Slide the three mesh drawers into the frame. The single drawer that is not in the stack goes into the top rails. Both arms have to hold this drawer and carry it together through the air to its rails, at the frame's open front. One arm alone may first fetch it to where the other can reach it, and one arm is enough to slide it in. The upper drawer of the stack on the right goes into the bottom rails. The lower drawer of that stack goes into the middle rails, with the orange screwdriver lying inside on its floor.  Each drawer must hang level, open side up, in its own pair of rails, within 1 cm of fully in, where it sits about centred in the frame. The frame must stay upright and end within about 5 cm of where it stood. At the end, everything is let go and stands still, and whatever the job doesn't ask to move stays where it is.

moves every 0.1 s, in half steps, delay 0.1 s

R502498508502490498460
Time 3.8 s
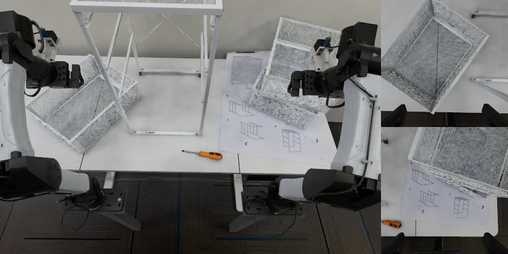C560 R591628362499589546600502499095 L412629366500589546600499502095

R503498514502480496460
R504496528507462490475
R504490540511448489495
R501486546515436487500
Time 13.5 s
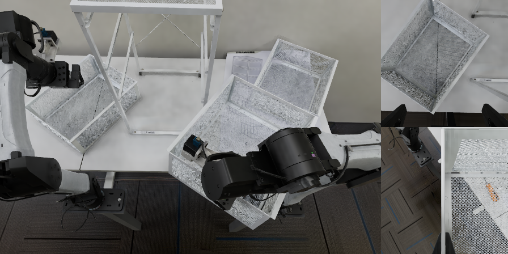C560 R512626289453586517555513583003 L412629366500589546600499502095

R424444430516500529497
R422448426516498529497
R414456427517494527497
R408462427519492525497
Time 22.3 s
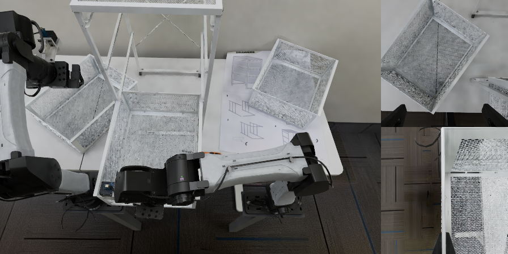C560 R471652286452588504504498600004 L411629366500589546600499502095

R492494496
R492496496
R494496498
R494496498
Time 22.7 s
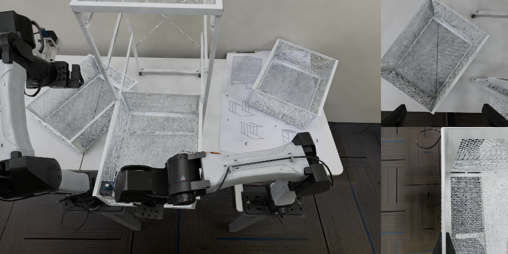C560 R471651285451587503505499600004 L411629366500589546600499502095

R505502526
R513506553502496500497
R517510559
R514508571
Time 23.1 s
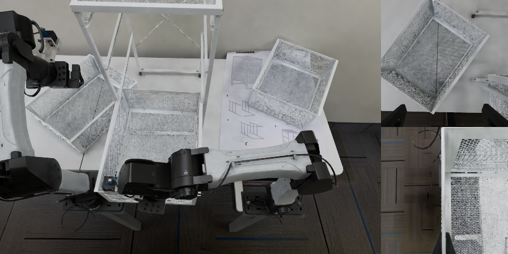C560 R472651290450586503504499600004 L411629366500589546600499502095

R512508575
R510504571498496496497
R512504577
R512504577
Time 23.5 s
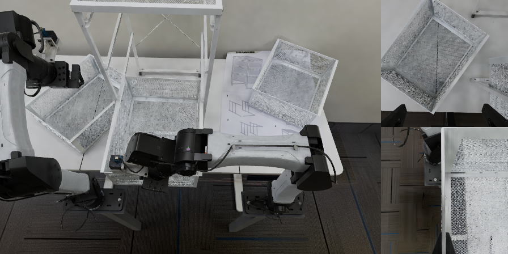C560 R473652303450586503504498600004 L411629366500589546600499502095

R512506579498496496497
R509506553498496496497
R507506554
R504506564
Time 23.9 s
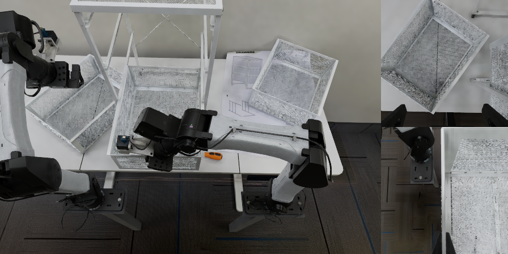C560 R475652315449586503502498600004 L411629366500589546600499502095

R502506580
R498506564
R494506568496502496497
R494504570494502496497
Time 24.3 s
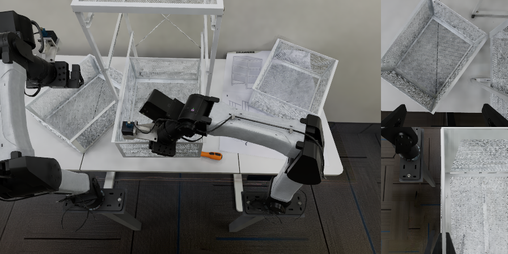C560 R476652325449586503500497600004 L411629366500589546600499502095

R493504586494502496497
R492506566
R495508562
R494504564494500498497
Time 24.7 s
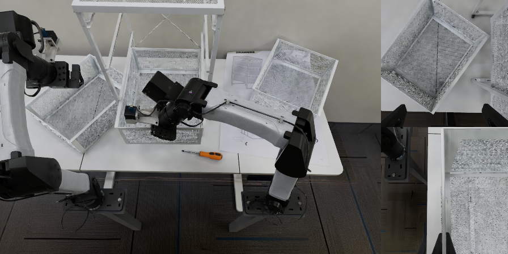C560 R476652337450587503501497600004 L411629366500589546600499502095

R492502576492500500497
R491504562494502500497
R491506552494500500497
R492504540492500500497
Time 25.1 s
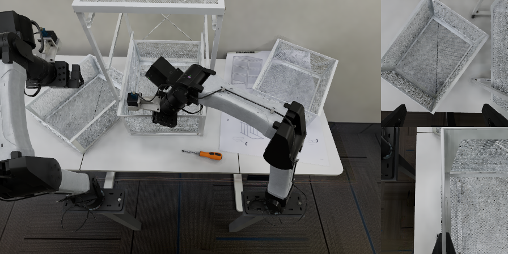C560 R476652348451587504501496600004 L411629366500589546600499502095

R490502539492500500497
R490502543492502502497
R488504529492502502497
R489504521492500502497
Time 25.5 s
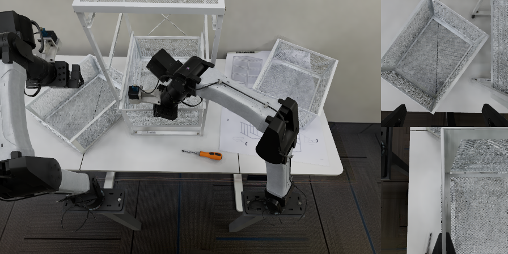C560 R476653354452587503501497600004 L411629366500589546600499502095

R489502517492500502497
R489502519492502502497
R489504521492502504497
R489504521492502504497
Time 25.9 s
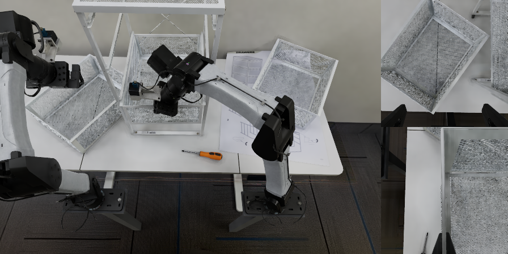C560 R476652357452588503501497600004 L411629366500589546600499502095

R489504519492502504497
R489504519492502504497
R489504513492502504497
R488502507492502504497
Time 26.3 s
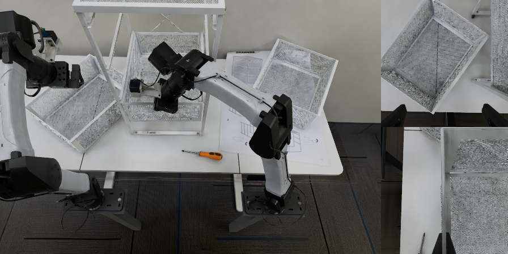C560 R476653360452587503501497600004 L411629366500589546600499502095

R488504503492502502497
R488504503492502502497
R490504503492502504497
R488504503492502504497
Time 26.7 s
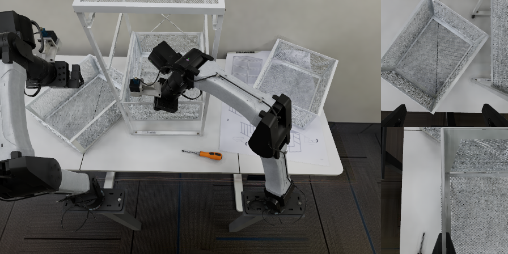C560 R476652360452588503501497600004 L411629366500589546600499502095

R490504503492502504497
R490504499494502502497
R494506500494502502497
R496508500
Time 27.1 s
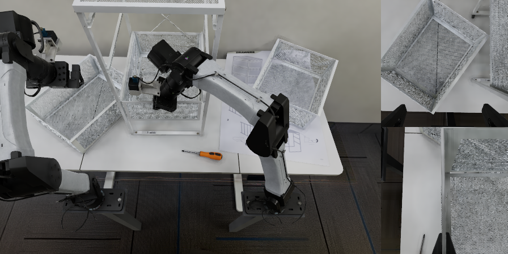C560 R475652360451587502501498600004 L411629366500589546600499502095

R498508500
R498506500
R498506500496502500540
R498506500496502500540
R504512494494502498529
R520540473483500485500
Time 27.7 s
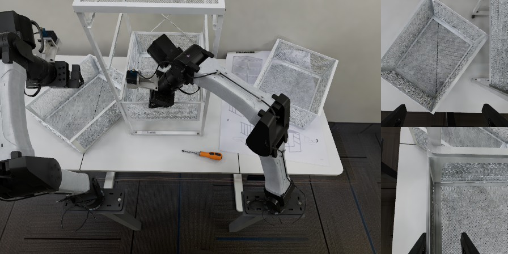C560 R472647365445583508502491600043 L411629366500589546600499502095

R526546465481500481500
R524542465481498483500
R522536471483500485500
R517526477487500489500
